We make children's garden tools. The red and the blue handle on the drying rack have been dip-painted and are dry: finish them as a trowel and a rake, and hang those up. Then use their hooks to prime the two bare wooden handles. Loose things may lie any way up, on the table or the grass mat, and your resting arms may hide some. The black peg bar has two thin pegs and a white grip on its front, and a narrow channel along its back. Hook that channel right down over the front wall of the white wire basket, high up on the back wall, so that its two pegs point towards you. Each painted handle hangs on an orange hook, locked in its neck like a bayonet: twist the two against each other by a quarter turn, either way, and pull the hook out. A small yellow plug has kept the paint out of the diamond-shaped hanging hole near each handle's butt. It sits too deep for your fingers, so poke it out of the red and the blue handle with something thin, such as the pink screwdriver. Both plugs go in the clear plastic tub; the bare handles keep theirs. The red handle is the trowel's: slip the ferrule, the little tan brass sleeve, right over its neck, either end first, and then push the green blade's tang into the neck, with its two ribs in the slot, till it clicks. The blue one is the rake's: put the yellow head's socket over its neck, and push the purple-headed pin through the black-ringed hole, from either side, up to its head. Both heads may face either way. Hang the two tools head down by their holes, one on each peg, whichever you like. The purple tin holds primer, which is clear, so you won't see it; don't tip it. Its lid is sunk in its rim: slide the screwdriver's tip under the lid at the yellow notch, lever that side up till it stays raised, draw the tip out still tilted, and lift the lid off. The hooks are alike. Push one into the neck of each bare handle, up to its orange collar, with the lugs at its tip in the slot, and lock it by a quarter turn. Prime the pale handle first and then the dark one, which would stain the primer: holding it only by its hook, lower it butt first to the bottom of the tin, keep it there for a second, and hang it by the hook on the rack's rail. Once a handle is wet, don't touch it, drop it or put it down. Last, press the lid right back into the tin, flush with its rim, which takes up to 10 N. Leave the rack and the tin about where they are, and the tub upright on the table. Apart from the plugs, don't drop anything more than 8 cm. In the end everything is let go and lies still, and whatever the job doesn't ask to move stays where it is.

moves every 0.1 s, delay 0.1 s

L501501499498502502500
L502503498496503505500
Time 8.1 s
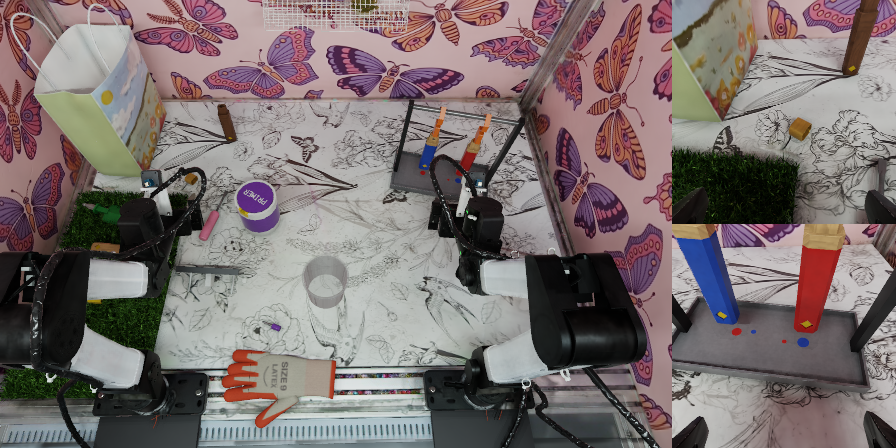C562 R574691366511544589599492492094 L420689362486541590599504513093

L504506496492506509500
L505506495490509512500
L508502495489512515492
L510497497488515517492
L512495496488517518490
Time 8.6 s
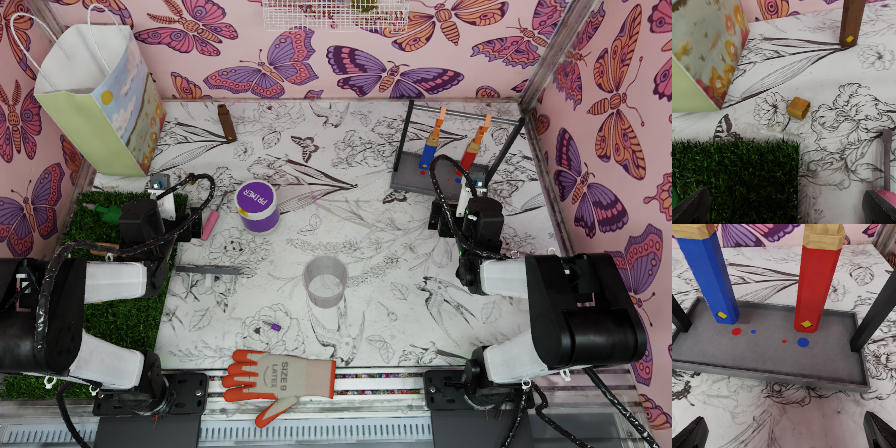C562 R574691366511544589599492492094 L421692359488550586598518503086

L512495494487518519494
L513496489485519519491
L513496486484519518493
L513493483485520518490
L513492480486521518494
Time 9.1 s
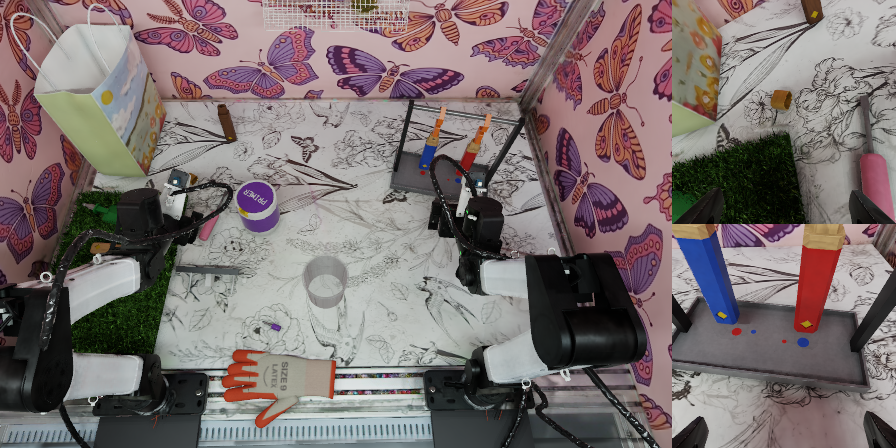C562 R574691366511544589599492492094 L423688356493559581590538480072

L513492476486521517491
L512491475486522517494
L512491471486522516491
L512492468485522516493
L513493463484523515490
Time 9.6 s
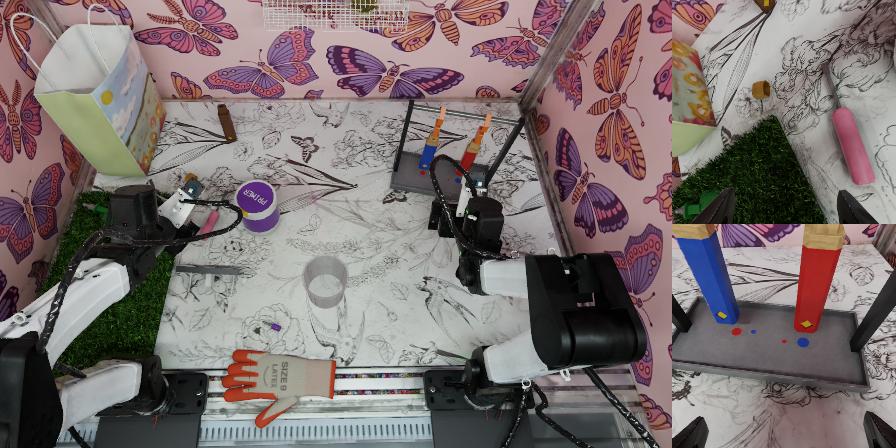C562 R574691366511544589599492492094 L425683347498568573573551455058

L513492461484523514494
L511491459484523513491
L511492459484523512494
L510497460485523512491
L509502461485522511494
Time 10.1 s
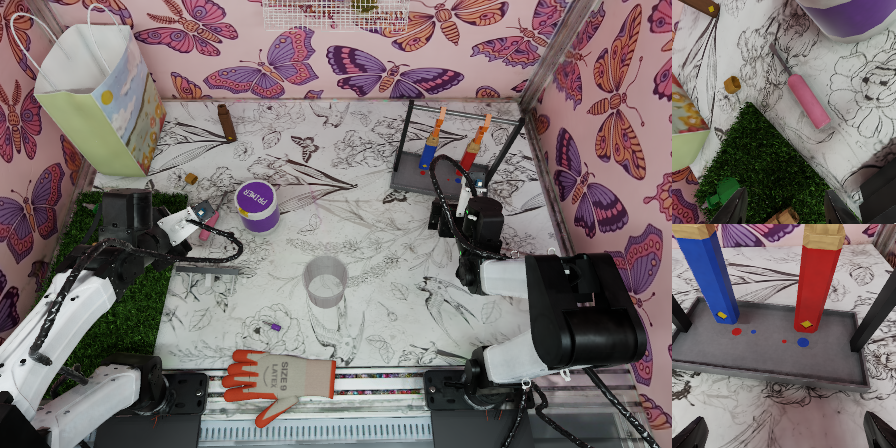C562 R574691366511544589599492492094 L427678335502578562549554431044

L507510463485522511495
L506513468486521511500
L505509477490516508500
L504510482492515507500
L502511484493513507500
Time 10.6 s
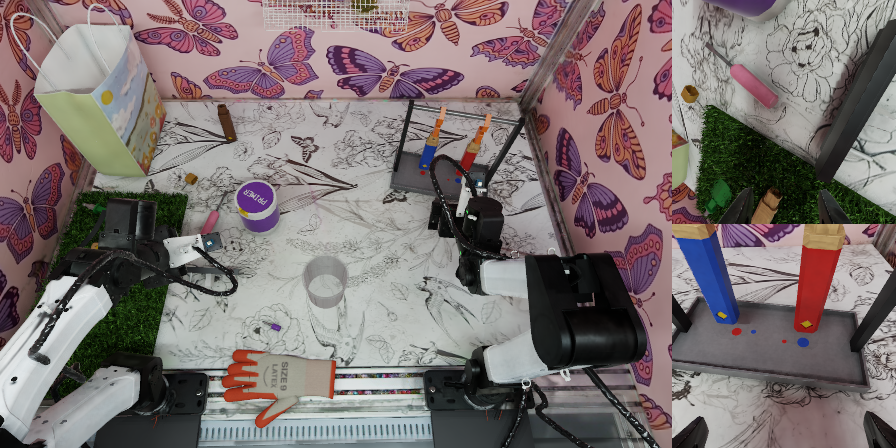C562 R574691366511544589599492492094 L427681326503586551526548416039

L502512485494512507500
L502512486494510505500
L500511487494509505500
L499510488495509506500
L499512488494509507500
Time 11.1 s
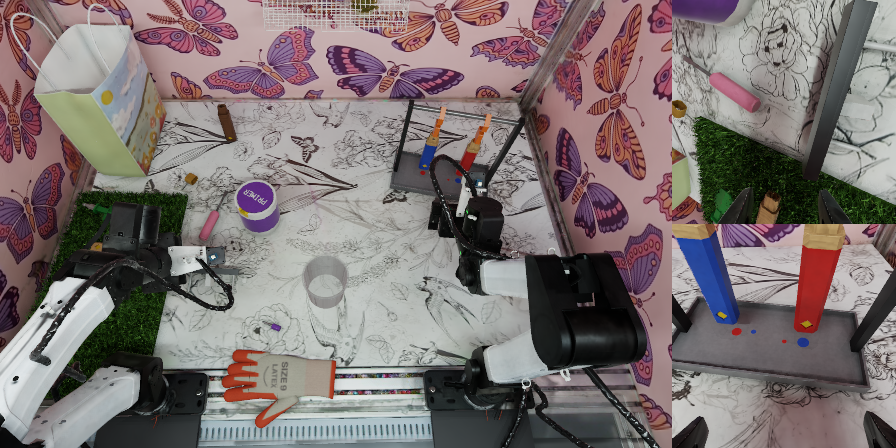C562 R574691366511544589599492492094 L427683324504588548514547413039

L499511488494507506500
L499510490495507505500
L498510490495507505500
L499510490494507505500
L499509491495506505500
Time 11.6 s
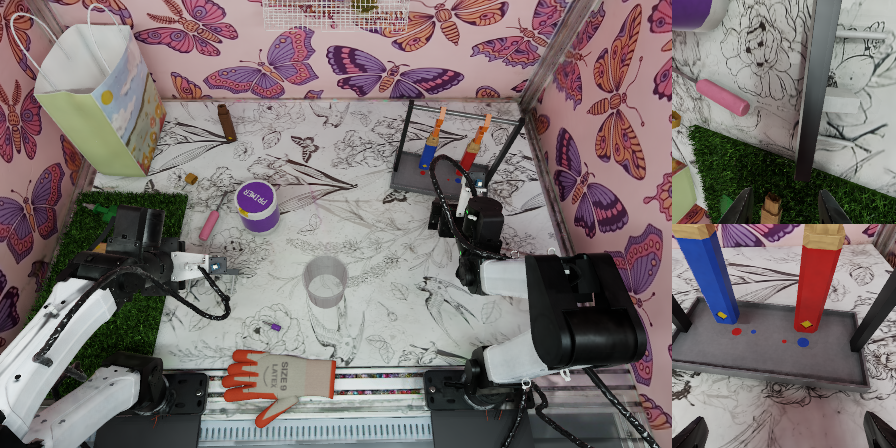C562 R574691366511544589599492492094 L427685323502589546503546411039

L499508492495504503500
L499506492496503502500
L499506493496502502500
L499505493496501501500
L499505493496501501500
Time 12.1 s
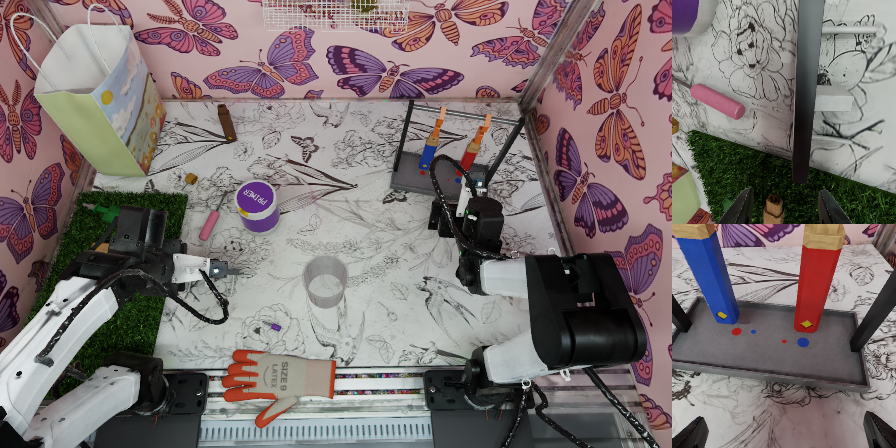C562 R574691366511544589599492492094 L427686323502589545499545411039

L499505493497501501500
L499504494
L500502496
hold
hold
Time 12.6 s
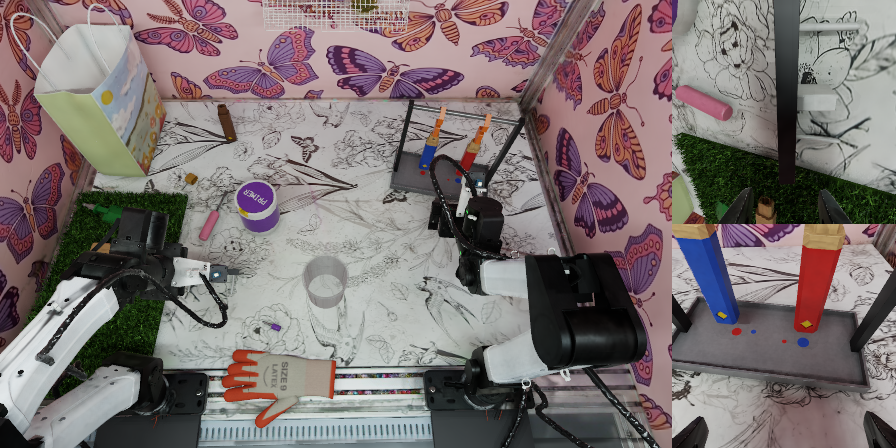C562 R574691366511544589599492492094 L427687321501591542498542409039

hold
L500498501
L500498501
hold
hold
hold
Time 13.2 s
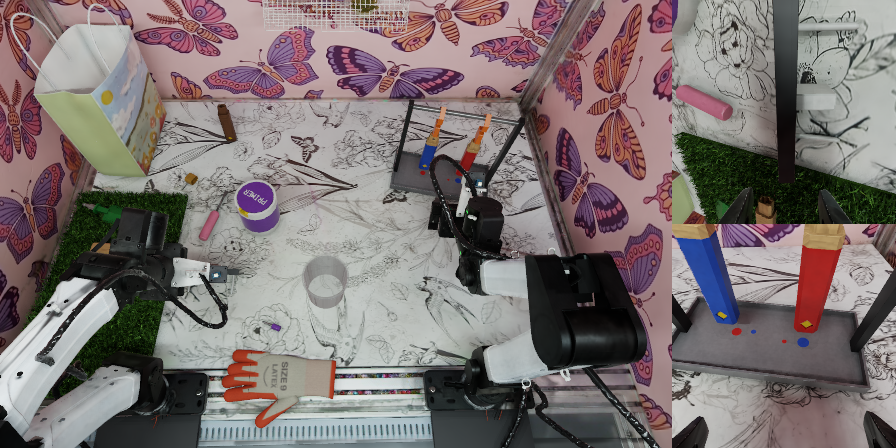C562 R574691366511544589599492492094 L427687321501591542498542409039

hold
L501502507502500499500
L502503513505500499500
L502511514504500499500
L502518512
L501518510
L501515510
L501511510502500499500
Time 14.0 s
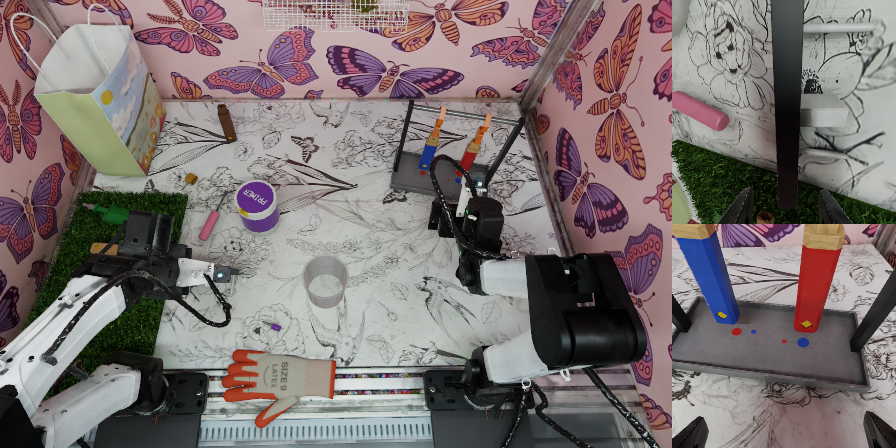C562 R574691366511544589599492492094 L427692323502590543497543410039

L501510509
L500510508
L500510505500499499500
L499510503
L499510501499499499500
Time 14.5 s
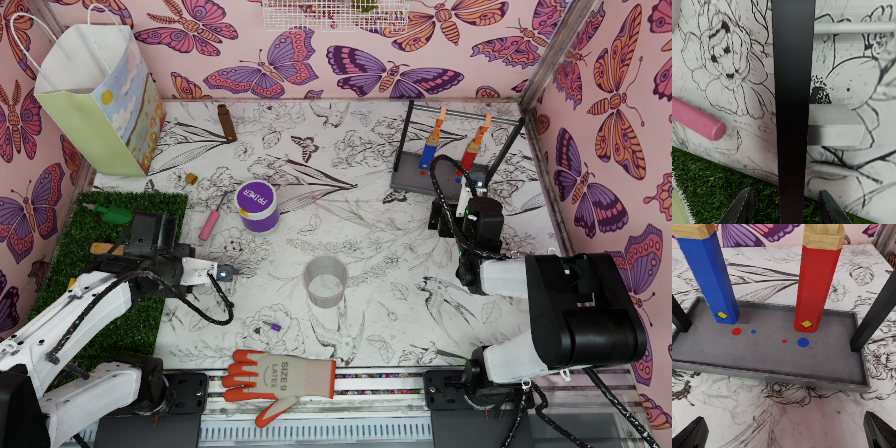C562 R574691366511544589599492492094 L427696325501590543497543410039

L499507501
L500505501
L500503502
L500503501
L500503501
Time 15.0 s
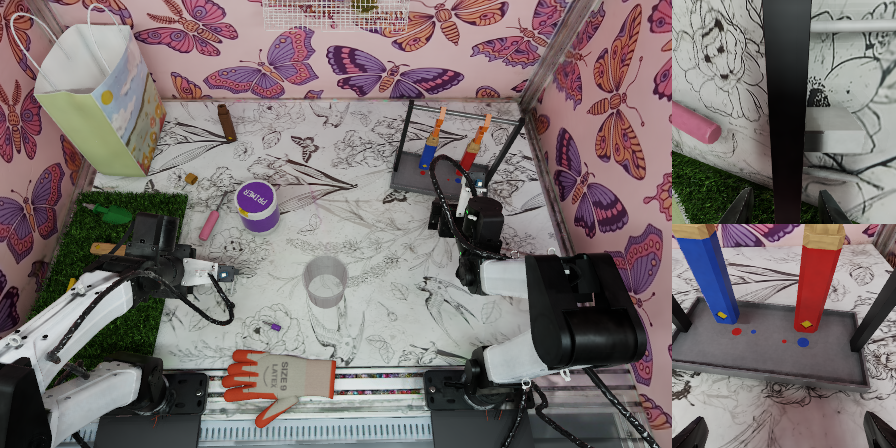C562 R574691366511544589599492492094 L427697325501590543498543410039

L500503501
L500503500
L501502500
hold
hold
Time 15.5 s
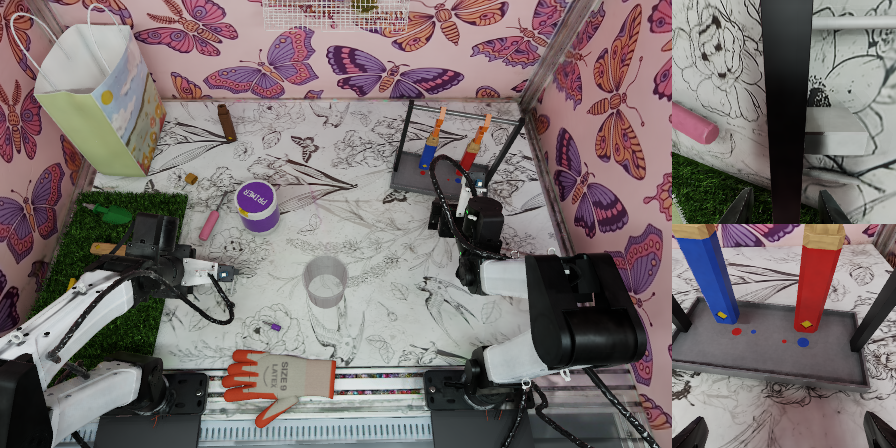C562 R574691366511544589599492492094 L427697325501590543498543410039

L501500500500500500461
L501500500500500500461
L500500500499500500483
L500500500499500500489
L500500500500500500489
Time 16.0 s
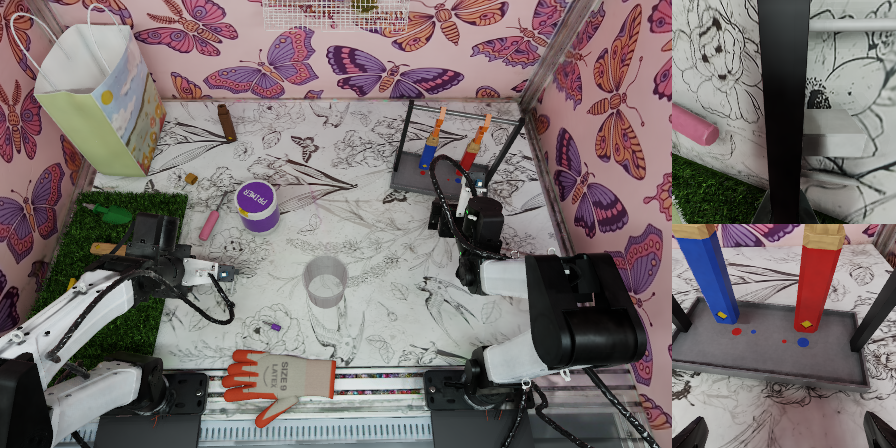C562 R574691366511544589599492492094 L427698326501590543498543410012

L500500500500500500489
R496498500501497499500 L500498496497500500490
R491496500503495498500 L499495492495500500490
R484492500505490496491 L502484494496499498490
R477488500508486495491 L505472498498498496490
R467484499511481493485 L515467506499496491490
R460481497513478492490 L524466512499494486490
R456480495514476491485 L533472513495493481490
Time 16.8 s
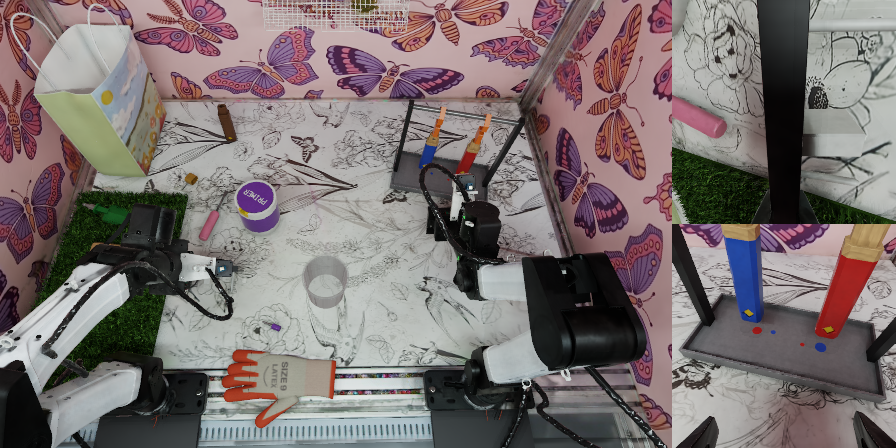C562 R567690364500539592599485506076 L430690326505592540502540408012

R456478495514475491490 L539478513491492478490
R469481497512482494494 L530485508492493483490
R469482496512482494490 L532483509492493482490
R466482493512481494490 L536481509491492481490
R470486494510483495494 L530483509493493484490
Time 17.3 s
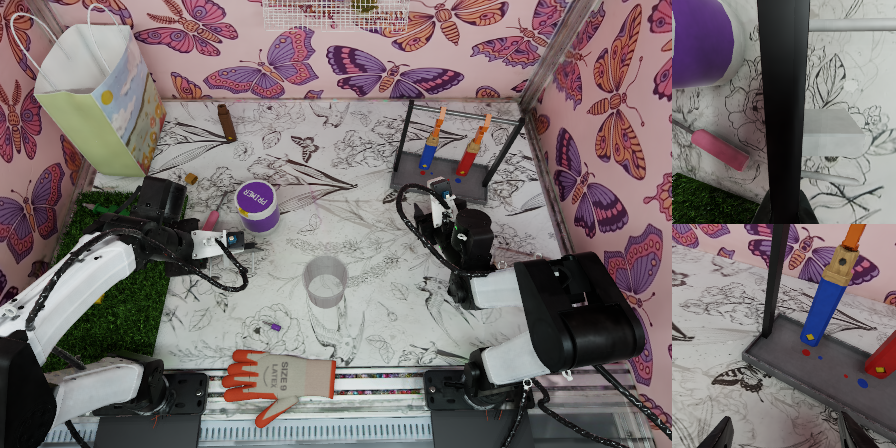C562 R555685363481529594593474527058 L441685331522593530517527405012

R469486492511482494490 L534481511493492483490
R467486491512481494490 L537480510491491482490
R471489491510484495494 L532482510492493485490
R469489490510483494490 L535480511491492485490
R468487489512482494490 L538479509489491484490
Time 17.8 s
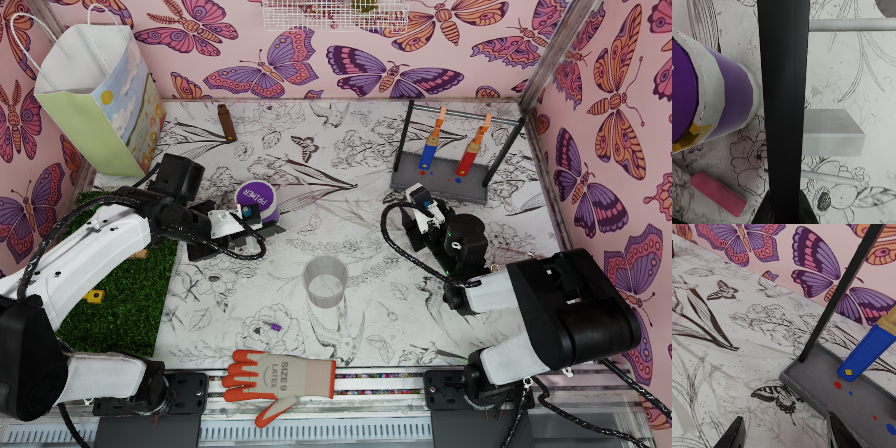C562 R546682361465522591585465541046 L451681335534591524527515405012

R471489490510484495494 L535481508490492486490
R471490489510484495492 L538481509490491486490
R471489488511484495493 L539482510490490486490
R471490488511484495500 L540483511490490487490
R473491489510485496500 L542485515491490487490
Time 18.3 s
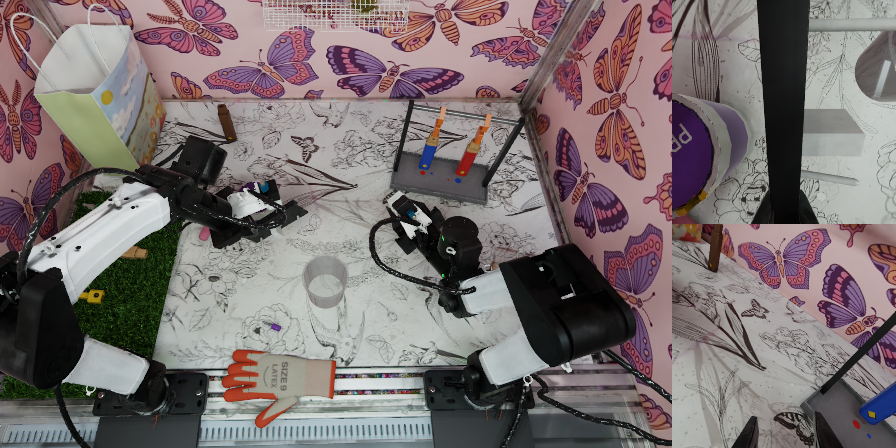C562 R536679357449515585572454552032 L466676339545588516538497408012

R476491490509486496500 L543488519491489488490
R476490490509487496500 L546489523492489488490
R479491491508489497500 L546492526493489488490
R481491493507490498500 L545494527494489488490
R484492496507492499500 L544496528494489489490
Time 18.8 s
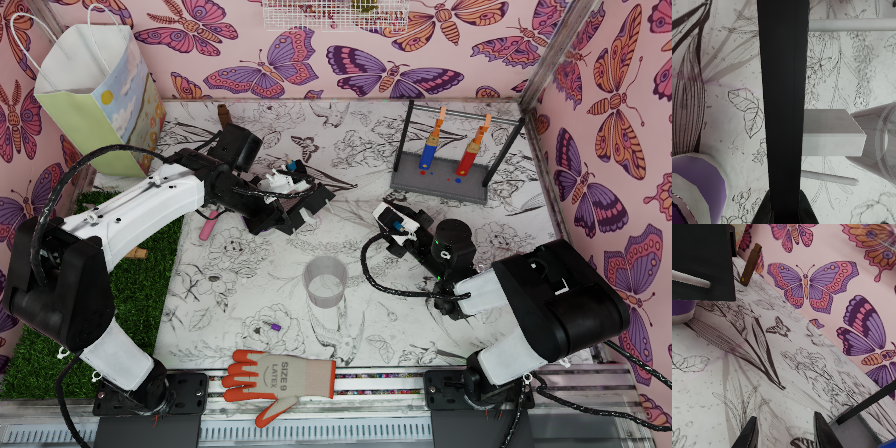C562 R529678354439513578562446557032 L481677345552585510548481414012

R486492497506493500500 L542498528495490490490
R487492498505494500500 L538498526497492491490
R489490499505495500500 L533498522498494492490
R490490499505495501500 L526496518499495493490
R491491500504496501500 L523494516500496493490
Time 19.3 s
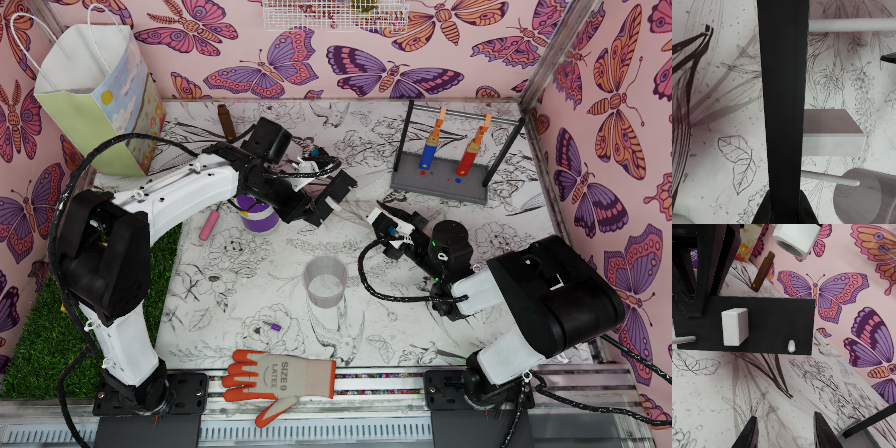C562 R526679353435512575558444559032 L493681353556582509555471422012

R492491501504497501500 L520494513501497494490
R493492501503497501500 L519494513501498495490
R494492501503498501500 L518494512501499495490
R494492502503498501500 L516493511502499496490
R495494501502498501500 L515493509502500496490
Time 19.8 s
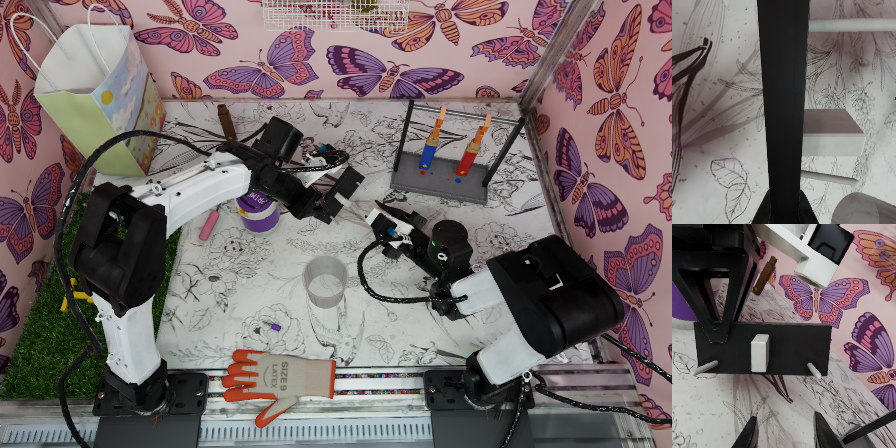C562 R526678353434511575557443559032 L497683355558581509557468424012

R497496501 L515493509502500496490
L516494510502500496490
L514494509502500496490
L511492507502500496490
L509491506503500496490
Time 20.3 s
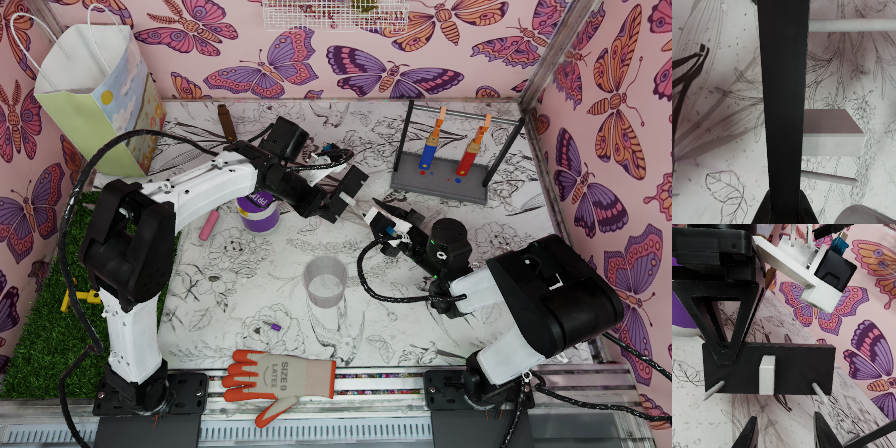C562 R525676353433509574557442559032 L499684356559581508557466425012

L509490506503501497490
L508490506503501497490
L508490505503501497490
L507492504502501497490
L505495503
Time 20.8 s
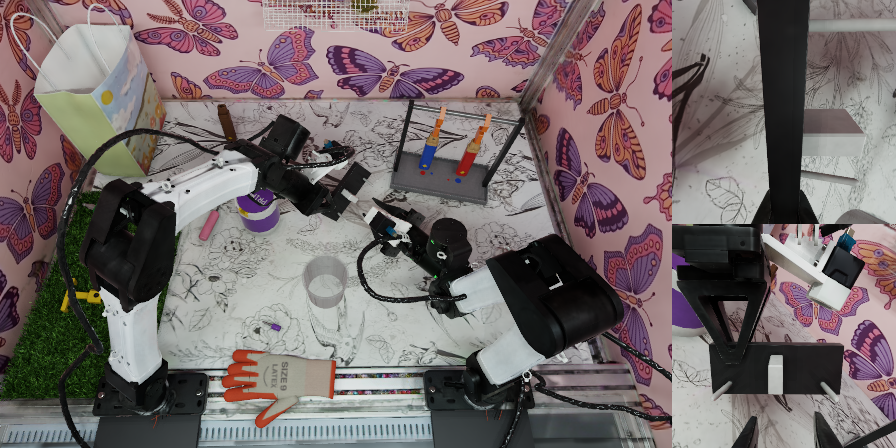C562 R525676353433509574557442559032 L501682357560579509556466425012

L503497502
hold
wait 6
R499500503
R497501505500501500500
R491503511
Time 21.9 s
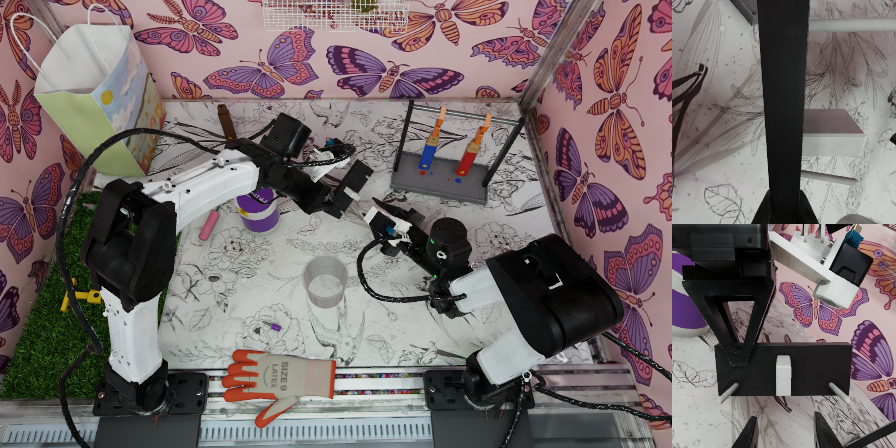C562 R524676354433509574557442558032 L502682357562578509555466424012

R487506515
R489504512
R491501512
R492499511501502501500
R490499511
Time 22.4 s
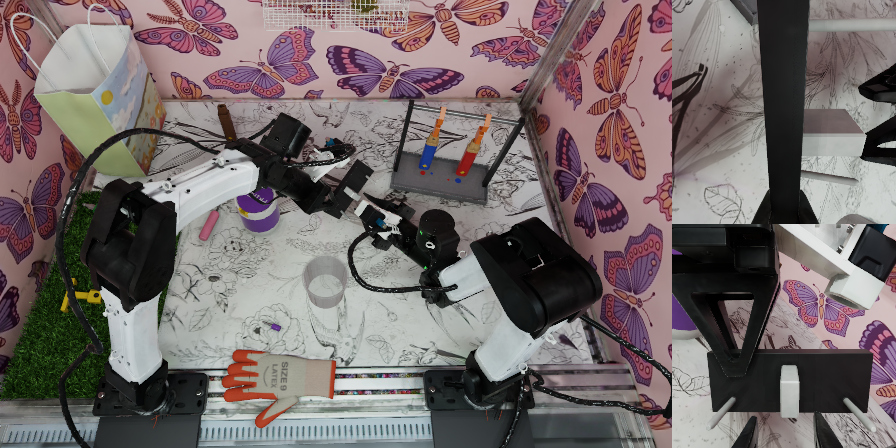C562 R520679359432510573556443560032 L502682357562578509555466424012

R491499510
R494500508
R495500508
R495500507
R494501506
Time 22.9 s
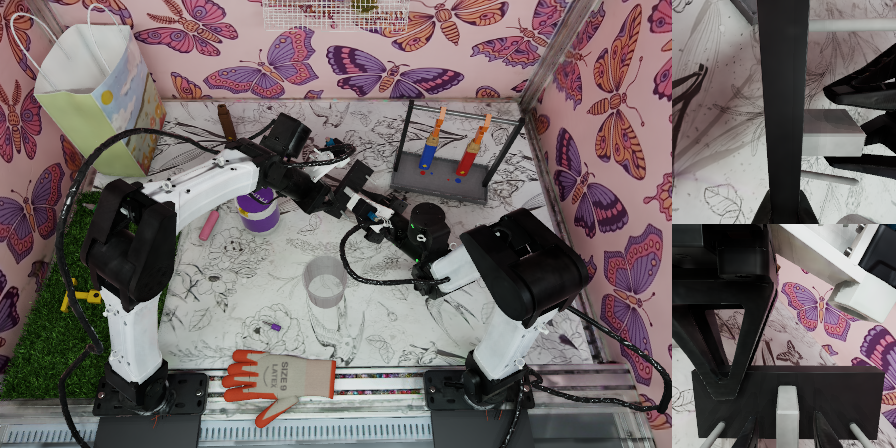C562 R517679362432509573556442560032 L502682357562578509555466424012

R494501506499501501500
R497501504
R499501502
R500502500
R500502500
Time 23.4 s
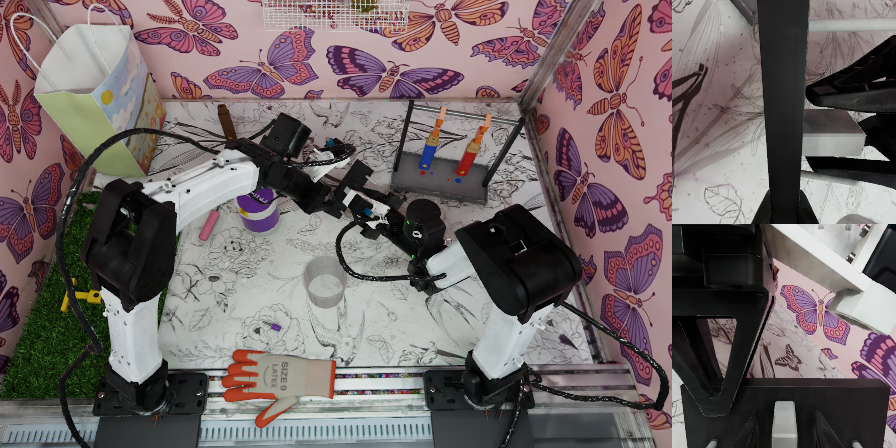C562 R515679364432509573556442559032 L502682357562578509555466424012

R500503500
R500502500
R500502500
hold
hold
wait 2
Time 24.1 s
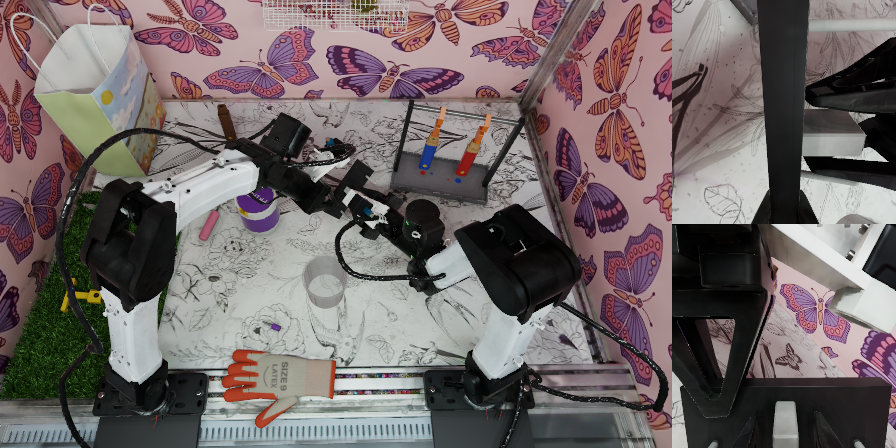C562 R515679364433509573557443559032 L502682357562578509555466424012

hold
hold
R500501500500500499468
R500501499500500499468
R500500499500500500487
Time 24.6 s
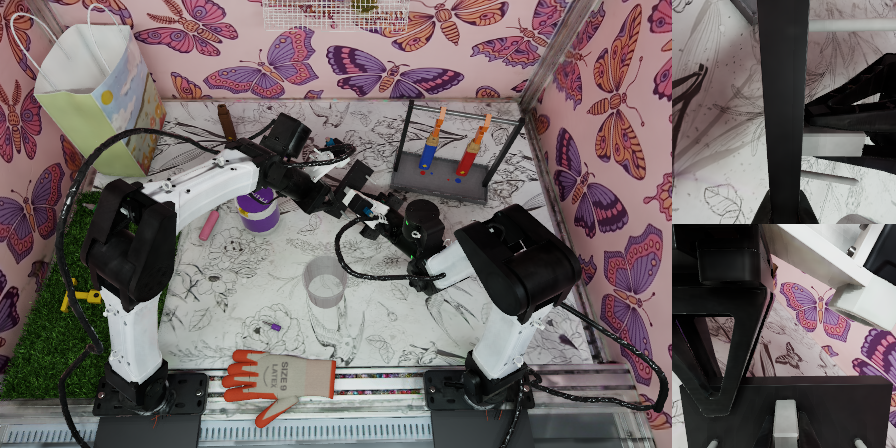C562 R515679364433509573557443559011 L502682357561578509556465424012

R500500500500500500490
R500500500500500500490
R500500500500500500489
L500500500501500500516
L500500500501500500516
L500500500501500500513
L499501499
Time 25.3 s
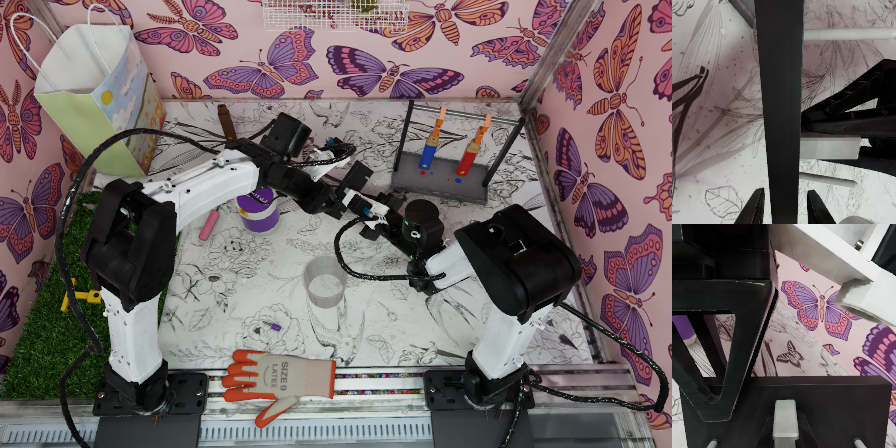C562 R515680364433511573556443560012 L502681358562578510555466424027

R500497500 L498502498
R500497500 L498502498
R500497500 L498502498
R500497500 L498502498
R500498500 L498501498
R500497500
R500498500
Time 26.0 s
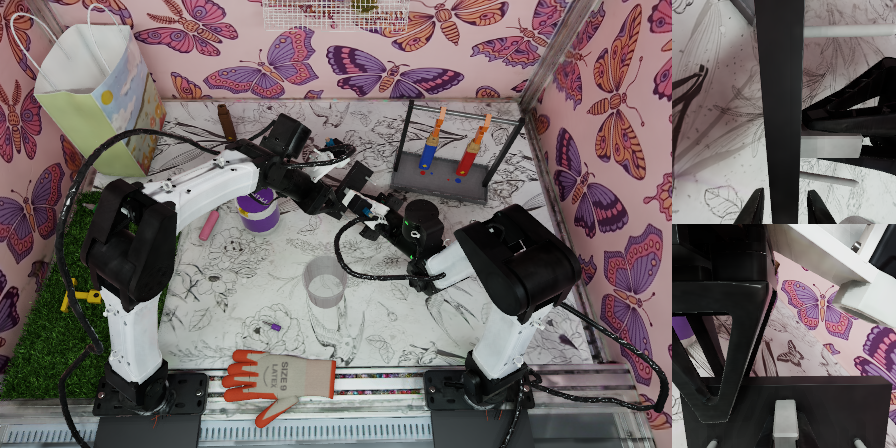C562 R515680364433510573556443560012 L502682357562578510555466424027

hold
hold
hold
hold
hold
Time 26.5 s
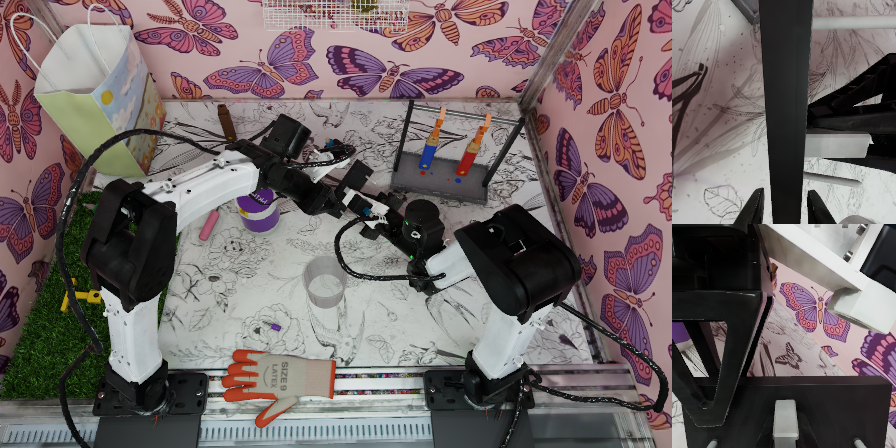C562 R515679364433509573557443559012 L502682357562578510555466424027

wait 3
L495496498499500501500
L491494495498500502500
L485486494
L481478494
L476475493501501500500
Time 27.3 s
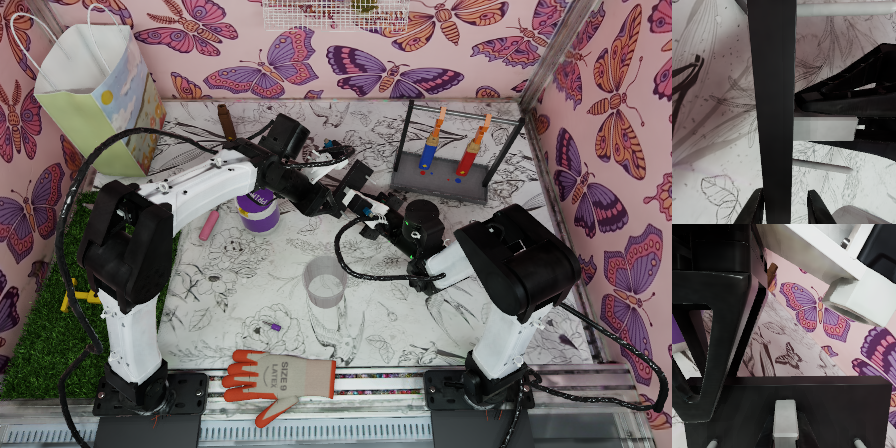C562 R515679364433509573557443559012 L500680356560579508556465425027

L473476490502501499500
R500498503500502501490 L471485479
R500495506499504502490 L471493469
R500493508499505502490 L476498469
R498483515500508505490 L477499469
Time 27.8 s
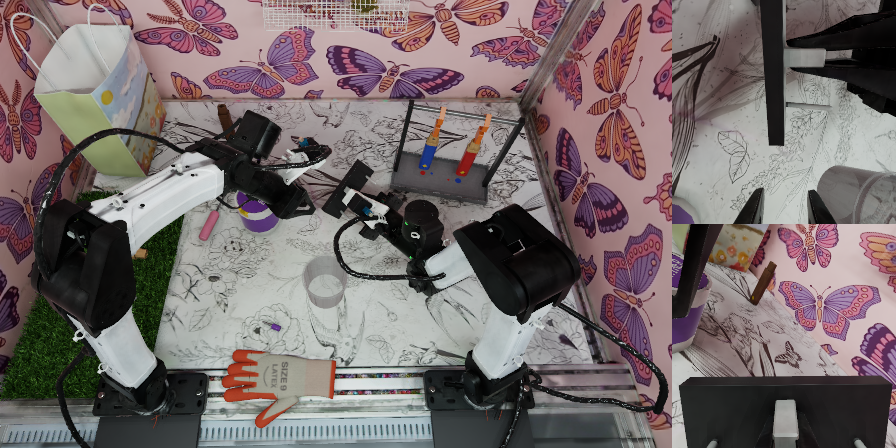C562 R515679364434510575559444559012 L487674348560580510557468424027

R496473522501510508490 L477499470
R495470524502510508490 L481499474
R494463525502511509490 L486497481500501498500
R494460526502513510490 L490497485
R492454527503514511490 L490500485
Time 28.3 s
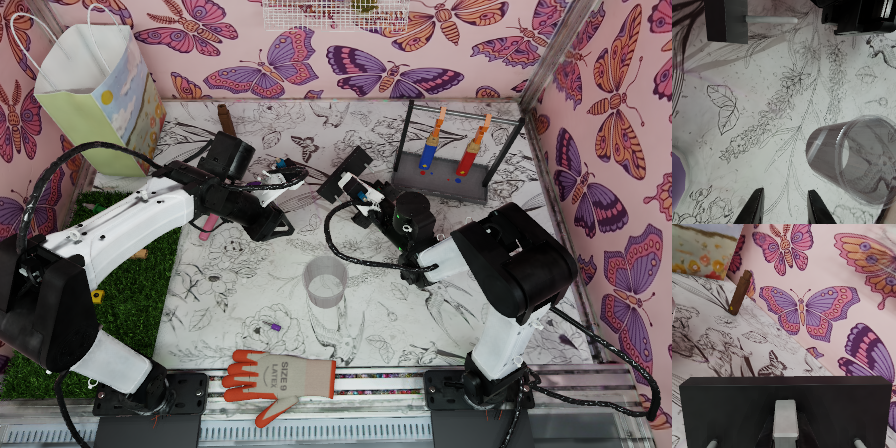C562 R512673371442504581569449551012 L479673338559580511556468424027

R492447527504514512490 L491501487
R493446527504515513490 L493500490498500498500
R495445527504515513490 L495500492499500497500
R498458520503512510490 L497500494498500497500
R499460519502512509490 L500500496
